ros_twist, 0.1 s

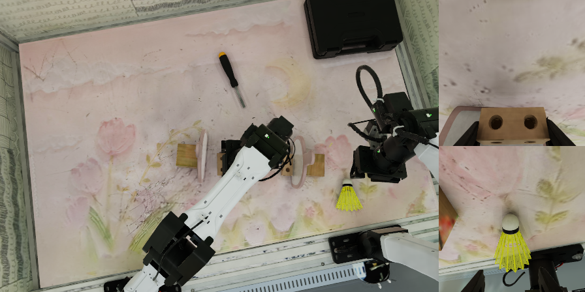R 182 -298 99, -31 11 -94, -34 -94 0, 49. L 279 30 52, 7 36 -93, -98 18 0, 59. Camera 216 59 832, 14 -3 -99, -19 -98 0

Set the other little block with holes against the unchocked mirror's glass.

right_twist: {linear: {x: 0.000, y: 0.000, z: 0.000}, angular: {x: 0.00, y: 0.00, z: 0.00}}
right_gripper: {position: 0.050}
left_twist: {linear: {x: 0.024, y: 0.008, z: -0.012}, angular: {x: 0.01, y: -0.01, z: -0.13}}
left_gripper: {position: 0.019}
